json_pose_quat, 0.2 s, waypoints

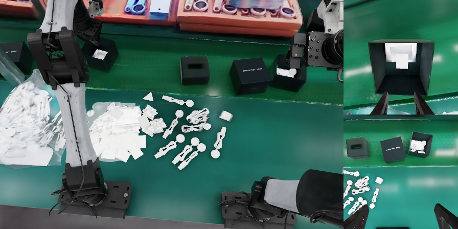R 275 -276 317, 47 0 -88, 0 -100 0, 95. L 504 343 107, 15 3 -99, -23 -97 -6, 38. Camera -104 2 717, 48 4 -88, 9 -100 0
{"right": {"position": [0.275, -0.276, 0.317], "rotation": [0.001, -0.970, 0.002, -0.243], "gripper": 0.095}, "left": {"position": [0.504, 0.343, 0.107], "rotation": [0.024, -0.990, 0.117, -0.072], "gripper": 0.038}}

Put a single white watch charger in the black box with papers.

{"left": {"position": [0.505, 0.342, 0.114], "rotation": [0.027, -0.990, 0.117, -0.078], "gripper": 0.037}}
